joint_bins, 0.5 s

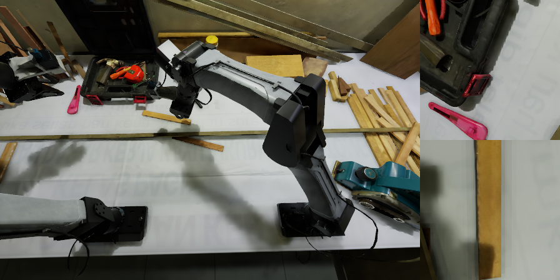R joints 47 143 132 -62 -9 -28, 360 111 82, 8 31 -95, 97 -24 0, 50. L joints 30 99 90 -61 20 96, 369 459 204, 45 -13 -88, -84 -38 -38, 35. Camera 63 10 539, 36 -1 -93, -2 -100 0

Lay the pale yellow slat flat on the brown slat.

131 144 134 138 129 131 135 128 128 128 128 128 128 97
